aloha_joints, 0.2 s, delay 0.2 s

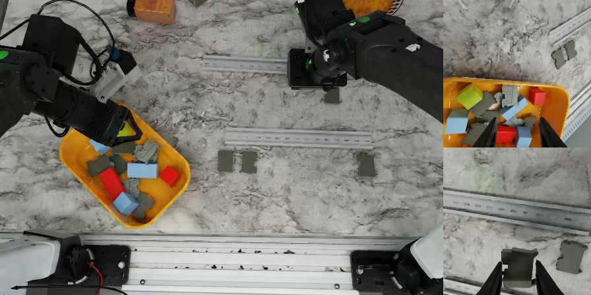R joints 26 103 72 -39 -1 24, 360 -125 62, 29 15 -95, 6 -99 -14, 34. L joints -9 78 58 -63 24 18, 229 197 118, 4 -42 -91, -49 -80 35, 45. Camera 7 -6 712, 30 6 -95, 2 -100 -5
[-0.155, 1.369, 1.014, -1.099, 0.426, 0.320, 0.49, 0.452, 1.802, 1.250, -0.676, -0.016, 0.420, 0.37]

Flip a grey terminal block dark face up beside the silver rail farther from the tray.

[-0.143, 1.387, 0.967, -1.092, 0.385, 0.376, 0.48, 0.431, 1.922, 1.360, -0.842, 0.060, 0.499, 0.24]
